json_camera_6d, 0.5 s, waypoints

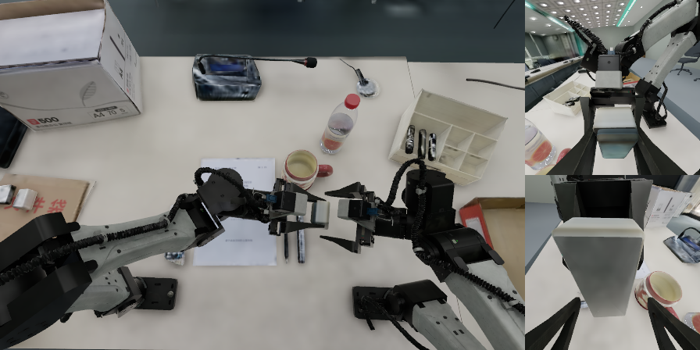R 138 84 570, -88 -4 46, 17 -96 24, 87. L 105 72 514, 99 13 -2, -13 96 -23, 43. Camera 728, 0 -34 -94
{"right": {"position": [0.138, 0.084, 0.570], "rotation": [-0.436, -0.287, -0.853, 0.166, -0.957, 0.237], "gripper": 0.087}, "left": {"position": [0.105, 0.072, 0.514], "rotation": [0.014, -0.231, -0.973, -0.129, 0.964, -0.231], "gripper": 0.043}}

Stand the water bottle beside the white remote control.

{"right": {"position": [0.195, 0.055, 0.544], "rotation": [-0.421, -0.296, -0.858, 0.192, -0.953, 0.235], "gripper": 0.088}, "left": {"position": [0.032, 0.082, 0.538], "rotation": [0.253, -0.480, -0.840, 0.110, 0.877, -0.468], "gripper": 0.000}}
